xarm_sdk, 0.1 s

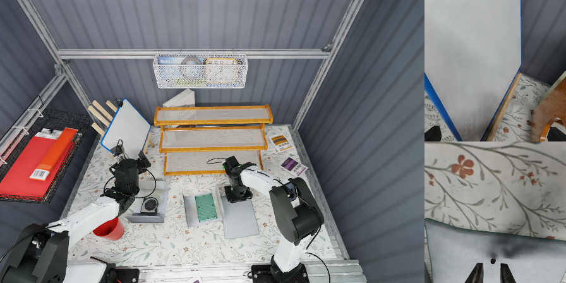R 286 -170 26, 2 3 -100, 19 -98 -2, 16. L 407 269 191, 92 29 -28, 35 -91 21, 92. Camera -79 -46 880, 63 -3 -77, -3 -100 1
right.set_servo_cartesian([286.2, -169.9, 26.4, -178.7, -1.5, 11.0])
right.set_gripper_position(149)
left.set_servo_cartesian([407.2, 269.2, 190.5, 143.2, -69.6, 56.1])
left.set_gripper_position(850)

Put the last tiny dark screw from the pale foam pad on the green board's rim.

right.set_servo_cartesian([284.2, -172.9, 26.6, -179.3, -1.3, 11.0])
right.set_gripper_position(161)
left.set_servo_cartesian([407.3, 269.4, 190.7, 143.1, -69.6, 56.3])
